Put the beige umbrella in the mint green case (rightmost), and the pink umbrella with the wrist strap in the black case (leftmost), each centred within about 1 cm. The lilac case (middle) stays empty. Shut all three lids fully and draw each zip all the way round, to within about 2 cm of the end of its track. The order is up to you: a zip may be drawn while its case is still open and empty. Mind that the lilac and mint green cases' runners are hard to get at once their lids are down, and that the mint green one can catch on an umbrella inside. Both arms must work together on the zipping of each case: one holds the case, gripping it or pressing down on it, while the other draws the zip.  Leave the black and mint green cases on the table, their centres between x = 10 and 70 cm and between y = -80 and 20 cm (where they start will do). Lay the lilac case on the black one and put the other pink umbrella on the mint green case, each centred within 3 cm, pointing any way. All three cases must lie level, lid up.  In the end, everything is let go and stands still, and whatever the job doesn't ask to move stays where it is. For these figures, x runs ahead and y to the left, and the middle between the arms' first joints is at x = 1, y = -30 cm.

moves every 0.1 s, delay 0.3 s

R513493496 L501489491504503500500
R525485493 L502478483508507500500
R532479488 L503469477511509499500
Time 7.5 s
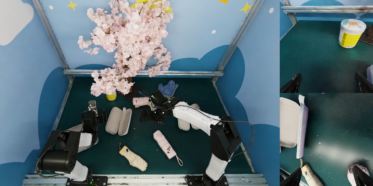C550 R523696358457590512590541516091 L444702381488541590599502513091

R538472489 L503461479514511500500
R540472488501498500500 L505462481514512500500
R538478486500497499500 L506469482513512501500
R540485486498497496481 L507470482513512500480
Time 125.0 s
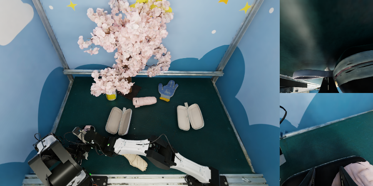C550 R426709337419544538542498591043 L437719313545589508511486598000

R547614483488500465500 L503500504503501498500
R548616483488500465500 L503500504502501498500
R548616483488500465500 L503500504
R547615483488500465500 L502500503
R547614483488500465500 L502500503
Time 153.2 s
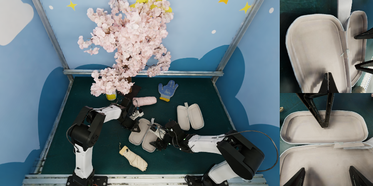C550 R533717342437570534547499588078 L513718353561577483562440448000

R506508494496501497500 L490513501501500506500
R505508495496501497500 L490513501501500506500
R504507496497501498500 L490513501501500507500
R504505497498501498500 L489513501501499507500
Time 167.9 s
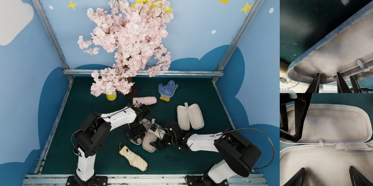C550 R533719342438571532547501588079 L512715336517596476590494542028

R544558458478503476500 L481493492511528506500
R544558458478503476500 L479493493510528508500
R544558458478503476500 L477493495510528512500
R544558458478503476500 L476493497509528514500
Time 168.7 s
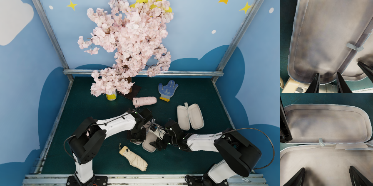C550 R533719342438571532547501588079 L510714335508599493599491492028

R544558458478503476500 L478491503507524522500
R544558458478503476500 L479491505507524521500
R544558458478503476500 L479491507504526515500
R544558458478503476500 L481490508501528510500
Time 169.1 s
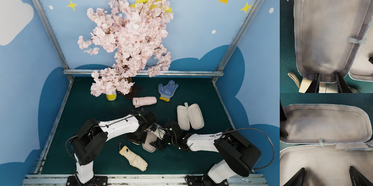C550 R533719342438571532547501588079 L508714335493600502595507470028

R544558458478503476500 L482491509499530506500
R544558458478503476500 L481491509499531505500
R544558458478503476500 L480490510499531503500
R544558458478503476500 L481489509499531502500
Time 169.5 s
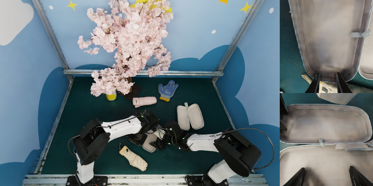C550 R533719342438571532547501588079 L505714336484598508584518449028

R544558458478503476500 L484490510500530500500
R544558458478503476500 L485491512501528498500
R544558458478503476500 L488492510501520498500
R544558458478503476500 L494492510501519497500
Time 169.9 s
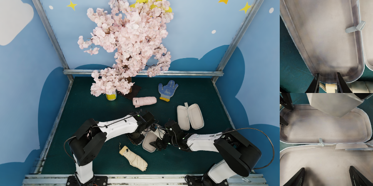C550 R533719342438571532547501589079 L502714339488599511567516428028

R544558458478503476500 L497492509502518497500
R544558458478503476500 L497491509502516496500
R544558458478503476500 L498491511503516496500
R545558458478503476500 L499491512504516495500
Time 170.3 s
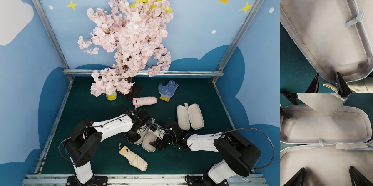C550 R533719342438571532547501589079 L500714341492599512552514416028

R544558458478503476500 L500491511504515495500
R544558458478503476500 L500490509504511496500
R545558458478503476500 L500489507503507498500
R545558458478503476500 L500489505503504498500
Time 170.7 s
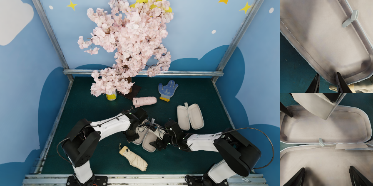C550 R533719342437571532546501589079 L500715343498599513540513409028

R544558458478503476500 L500488505503504498500
R544558458478503476500 L500488505503504498500
R545558458478503476500 L499488505503504499500
R544558458478503476500 L499489505503502499500
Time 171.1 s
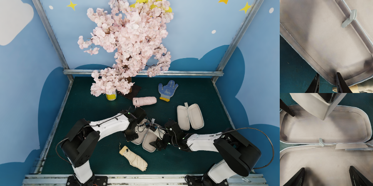C550 R533719342437571532547501589079 L499715344499599513537513408028

R544558458478503476500 L500491504503501499500
R545558458478503476500 L501494504
R545558458478503476500 L501496504
R544558458478503476500 L501498503
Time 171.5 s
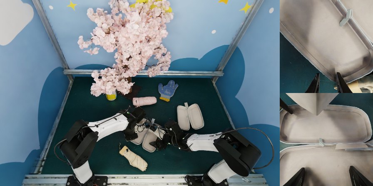C550 R533719342437571532547501589079 L499713344500599514534513407028

R545558458478503476500 L501499503
R545558458478503476500 L502499502
R545558458478503476500 L502499502
R544558457478503476500 L502499502
R544558458478503476500 L502499501
R545558458478503476500 L501499501
R545558458478503476500
R544558458478503476500
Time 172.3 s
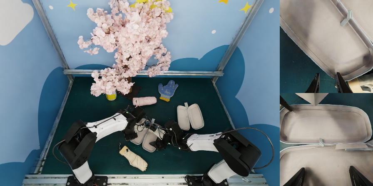C550 R533719342437571532547501589079 L499712345501599515533514407028

R544558458478503476500
R545558458478503476500 L500497500
R545558458478503476500 L500494501
R544558458478503476500 L500486501
R544558458478503476500 L499479500
R545558458478503476500 L498476499
R544558458478503476500 L497476497
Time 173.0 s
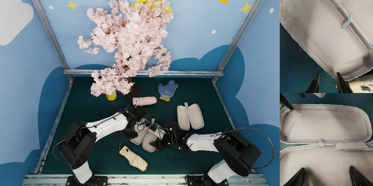C550 R533719342437571532547501589079 L500711345502599516534515407028

R544558458478503476500 L498484495496494497500
R545558458478503476500 L500491493492489493500
R545558458478503476500 L502496492490484489500
R545558458478503476500 L506497491489482486500
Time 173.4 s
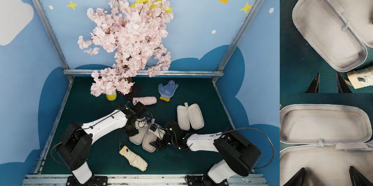C550 R533719342437571532547501589079 L501703347503598518534516407028

R545558458478503476500 L510496490489482484500
R544558458478503476500 L512495490489482483500
R545558458478503476500 L513496490489481483500
R545558458478503476500 L513498490488481483500
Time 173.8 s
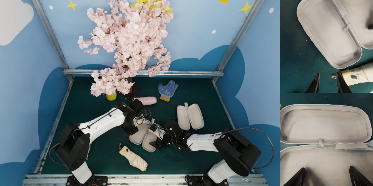C550 R533719342437571532547501589079 L500701346508599512549506413028

R545558458478503476500 L513500490488481482500
R544558458478503476500 L513500491488481482500
R544558458478503476500 L513499491489481482500
R545558458478503476500 L514497493489482482500
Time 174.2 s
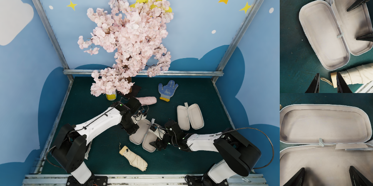C550 R533719342437571532547501589079 L503699344521598507564491424028

R544558458478503476500 L512498494492487486500
R545558458478503476500 L512498495492487486500
R545558458478503476500 L513498494492486485500
R545558458478503476500 L510499495493489487500
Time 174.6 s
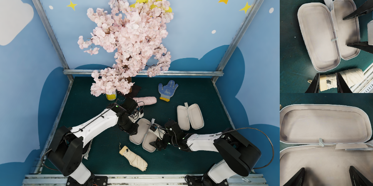C550 R533719342437571532547501589079 L505698343534594503575475439028

R544558458478503476500 L508500497495493491500
R544558457478503476500 L507500499497497494500
R545558458478503476500 L505502498498499496500
R545558458478503476500 L503503498498500497500
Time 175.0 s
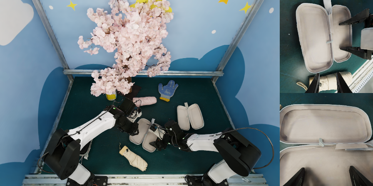C550 R533719342437571532547501589079 L507697341543590503579464451028

R544558458478503476500 L503503498499501497500
R544558458478503476500 L502503498
R545558458478503476500 L501503498
R545558458478503476500
